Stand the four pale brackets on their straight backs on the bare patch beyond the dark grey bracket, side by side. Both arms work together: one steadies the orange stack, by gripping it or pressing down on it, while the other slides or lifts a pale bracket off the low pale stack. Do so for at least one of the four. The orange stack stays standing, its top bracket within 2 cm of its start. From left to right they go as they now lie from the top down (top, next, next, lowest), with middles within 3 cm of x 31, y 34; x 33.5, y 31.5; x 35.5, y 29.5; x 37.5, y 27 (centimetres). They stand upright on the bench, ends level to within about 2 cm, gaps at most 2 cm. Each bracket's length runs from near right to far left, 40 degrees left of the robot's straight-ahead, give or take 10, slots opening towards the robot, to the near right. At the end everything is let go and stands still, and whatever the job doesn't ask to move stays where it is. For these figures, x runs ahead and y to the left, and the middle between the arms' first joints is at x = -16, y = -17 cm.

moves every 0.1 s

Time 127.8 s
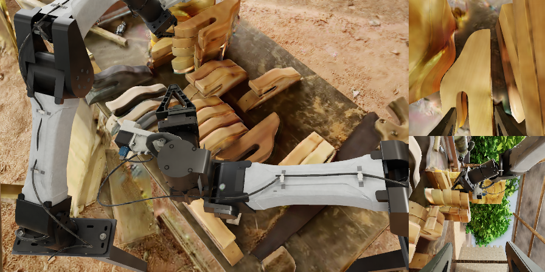C561 R481621338485499599500400498063 L474646412538588527545508411047

L506512489496500500500
L505510493497500500500
L503513496496499500500
L501516498495498500500
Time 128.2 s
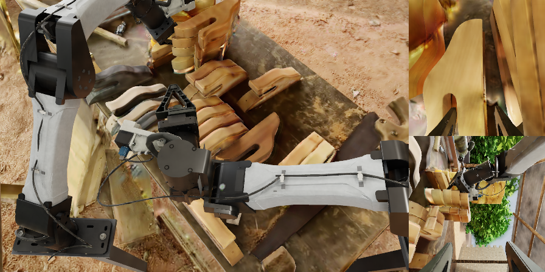C561 R481621338485499599500400498063 L475650410538590524544506410047

L501518498495498500500
L501519498495498500500
L501518498495498500500
L501518498495498500500
L498518502495498500500
L495518506495498500500
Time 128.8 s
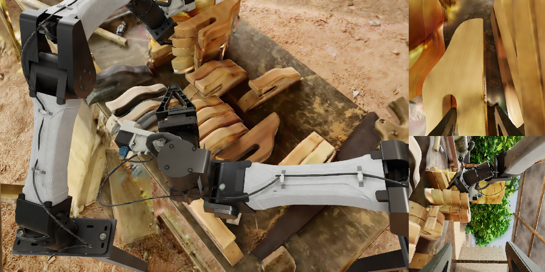C561 R481621338485499599500400498063 L475650410538590523544505410047

L495517505495498500500
L497517503496498500500
L497509502497498499500
L498500503
